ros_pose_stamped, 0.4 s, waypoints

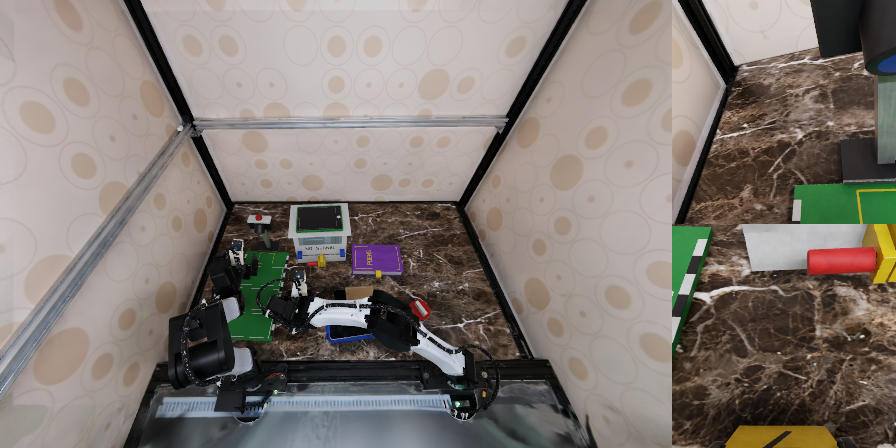R 265 179 43, 80 5 -60, 2 -100 -4, 48. L 364 402 128, 94 13 -31, 5 -96 -26, 95. Camera -130 60 887, 64 -1 -76, -1 -100 0
right_pose: {position: {x: 0.2655, y: 0.1786, z: 0.0431}, orientation: {x: -0.895, y: -0.001, z: -0.446, w: 0.025}}
right_gripper: {position: 0.0478}
left_pose: {position: {x: 0.3638, y: 0.4019, z: 0.1284}, orientation: {x: -0.808, y: 0.056, z: -0.574, w: 0.123}}
left_gripper: {position: 0.0946}

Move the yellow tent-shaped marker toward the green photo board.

right_pose: {position: {x: 0.2680, y: 0.1730, z: 0.0369}, orientation: {x: -0.887, y: 0.001, z: -0.463, w: 0.009}}
right_gripper: {position: 0.0422}
left_pose: {position: {x: 0.3638, y: 0.4019, z: 0.1285}, orientation: {x: -0.807, y: 0.056, z: -0.575, w: 0.123}}
